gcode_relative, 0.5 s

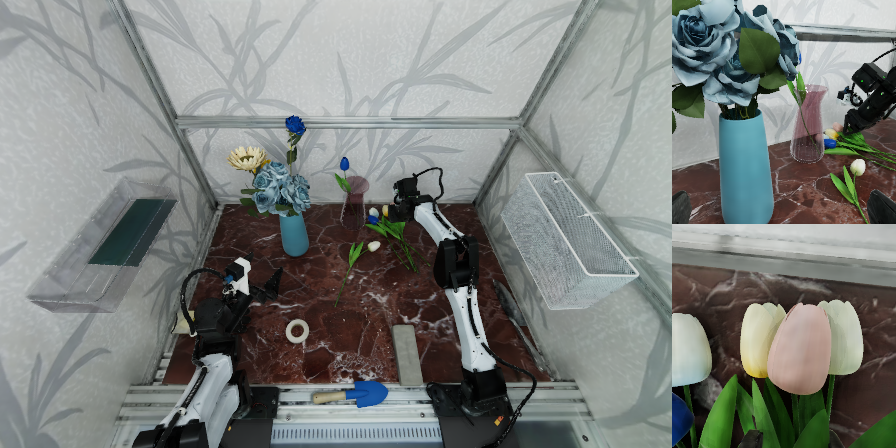R 631 -196 49, 54 7 -84, 11 -99 -1, 29. L 290 243 240, 88 -46 11, -46 -89 0, 95. Camera -104 56 882, 64 -1 -77, -1 -100 0

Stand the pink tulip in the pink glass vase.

T1 G91 G1 X3.8 Y0.8 Z-6.0 A0.3 B0.0 C-0.1 S23.4
